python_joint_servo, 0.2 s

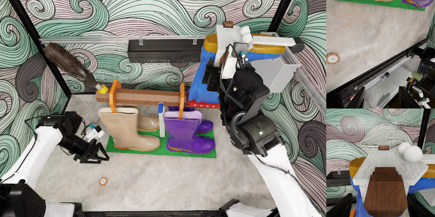R joints 29 70 100 -26 34 -1, 324 -232 555, 99 -10 6, -10 -99 -3, 81. L joints -2 79 70 -90 38 7, 191 195 195, -12 -61 -78, -5 -78 62, 49. Camera -127 -56 888, 64 1 -77, 0 -100 -1
right.servo_j([0.500, 1.218, 1.737, -0.456, 0.601, -0.020])
right.gripper.move(0.081)
left.servo_j([-0.039, 1.377, 1.227, -1.563, 0.656, 0.122])
left.gripper.move(0.049)

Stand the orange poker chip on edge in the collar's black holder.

right.servo_j([0.664, 1.101, 1.668, -0.485, 0.787, -0.045])
left.servo_j([-0.070, 1.295, 1.110, -1.445, 0.541, 0.207])
left.gripper.move(0.050)
